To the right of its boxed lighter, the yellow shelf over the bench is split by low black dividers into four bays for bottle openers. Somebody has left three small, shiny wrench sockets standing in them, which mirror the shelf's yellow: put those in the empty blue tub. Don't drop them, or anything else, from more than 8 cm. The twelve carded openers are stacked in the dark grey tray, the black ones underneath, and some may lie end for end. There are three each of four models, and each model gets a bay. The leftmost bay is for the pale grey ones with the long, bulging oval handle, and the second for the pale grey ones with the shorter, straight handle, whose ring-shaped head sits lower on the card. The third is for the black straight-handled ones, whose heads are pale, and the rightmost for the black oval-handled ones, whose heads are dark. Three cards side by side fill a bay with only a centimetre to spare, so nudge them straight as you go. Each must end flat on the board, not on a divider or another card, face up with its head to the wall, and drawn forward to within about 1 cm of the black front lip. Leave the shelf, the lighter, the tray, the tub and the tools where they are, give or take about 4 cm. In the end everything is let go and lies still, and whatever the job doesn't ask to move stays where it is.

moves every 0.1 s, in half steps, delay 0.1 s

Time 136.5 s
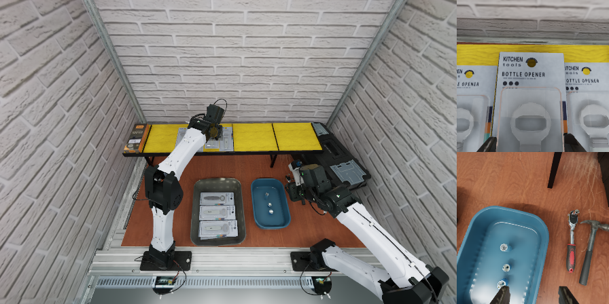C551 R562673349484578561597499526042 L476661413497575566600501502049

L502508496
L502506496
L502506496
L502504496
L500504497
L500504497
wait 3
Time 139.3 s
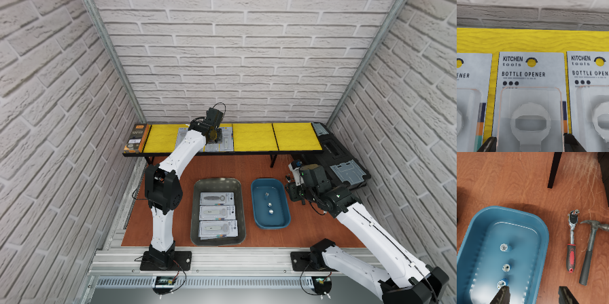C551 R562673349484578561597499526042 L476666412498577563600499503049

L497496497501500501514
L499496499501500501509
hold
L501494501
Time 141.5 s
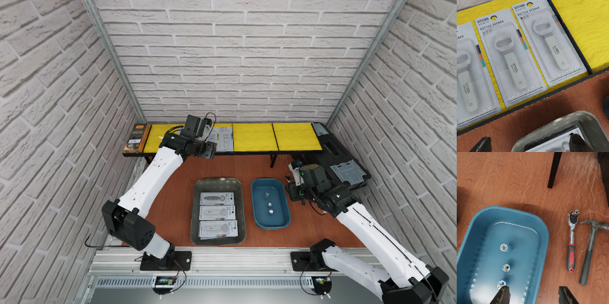C551 R562673349484578561597499526042 L474651380525577559592501460059

L543532437503548495500
L542538438500544494500
L543536437502546493500
L544532441505548493500
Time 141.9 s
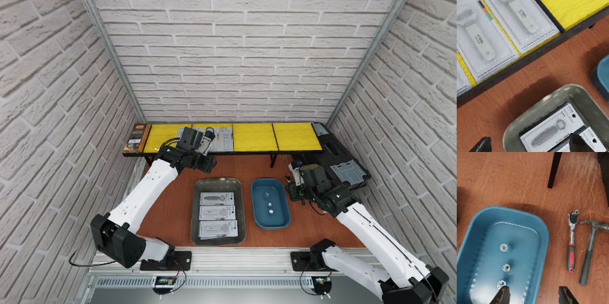C551 R562673349484578561597499526042 L476657368535578551582500443059

L540534443505544493500
L540536437503546492500
L540536434503548492500
L537534440503546492500
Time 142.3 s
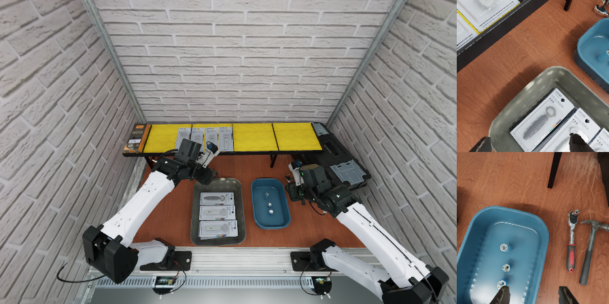C551 R562673349484578561597499526042 L478664357544578544570500429059

L537536437503548492500
L536538433503548492500
L535536434502546493500
L534536430500548492500
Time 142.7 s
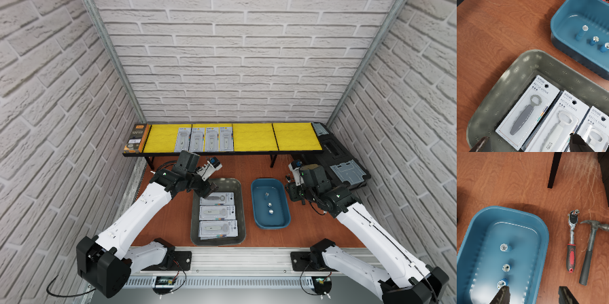C551 R562673349484578561597499526042 L480670349551578536558500418059

L532536428500548492500
L529536431500546492500
L531538427500546492500
L531538424500548492500
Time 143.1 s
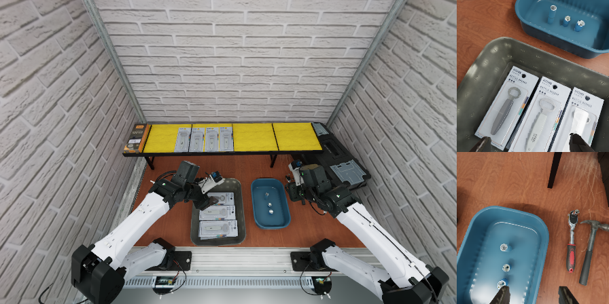C551 R562673349484578561597499526042 L481677338557578526542500409059

L529538428499546493500
L528538426498546491500
L525542423498548491500
L525540429498544491500
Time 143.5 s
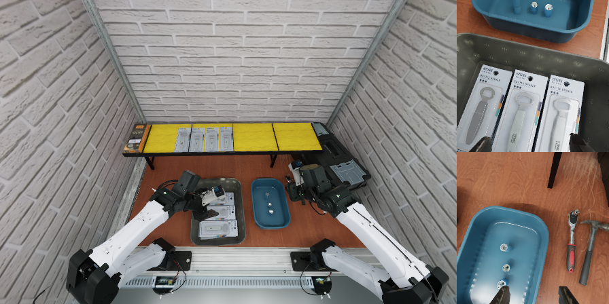C551 R562673349484578561597499526042 L483685327561578514521500402059

L523544445498536491500
L522546462499526490500
L520548471498520491500
L520540477498516489500
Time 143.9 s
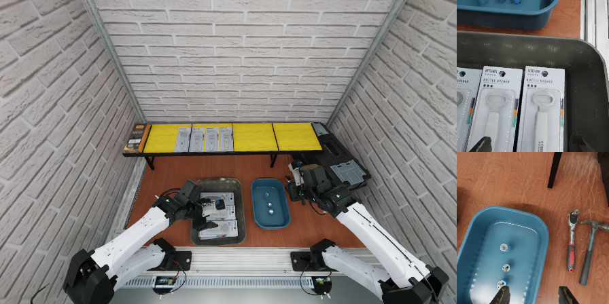C551 R562673349484578561597499526042 L483693320562578506510500400059

L522526483498514489500
L521520487498512489500
L519516488498512491500
L519518488496510493500
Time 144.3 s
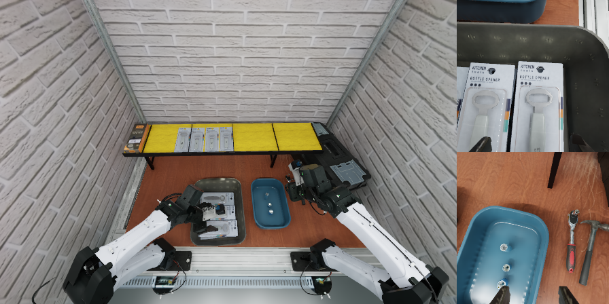C551 R562673349484578561597499526042 L484697319563577506508501400059

L518520487495510491500
L515522487493510493500
L513520488493508493500
L513514488493508493500
